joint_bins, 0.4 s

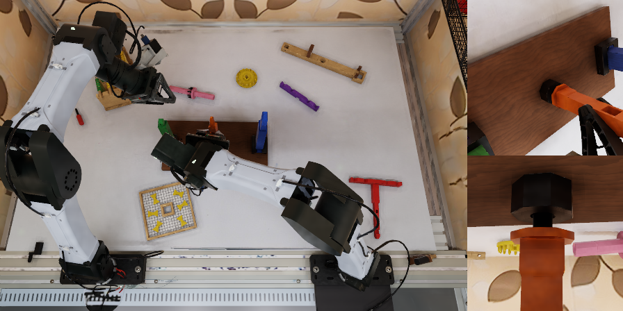R joints 61 121 88 -37 46 -117, 330 35 94, 75 -15 -65, 19 98 0, 18. L joints -8 118 108 -76 38 5, 389 148 169, -4 -62 -78, -23 -76 61, 42. Camera 7 -18 856, 33 0 -94, 0 -100 0

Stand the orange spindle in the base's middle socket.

128 131 128 127 126 129 0 128 128 128 128 128 128 105
